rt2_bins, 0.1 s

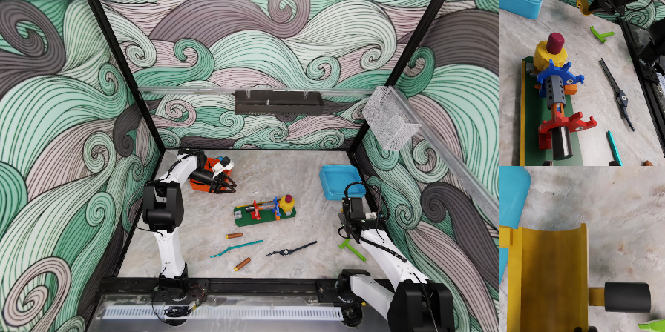R 242 -377 84, 45 -42 -79, -89 -30 -35, 5. L 336 120 193, -17 -91 -38, -92 1 39, 35. Camera -135 54 887, 65 0 -76, 1 -100 1

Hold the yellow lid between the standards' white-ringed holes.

0 129 134 131 127 125 135 255 127 124 128 130 134 128 162
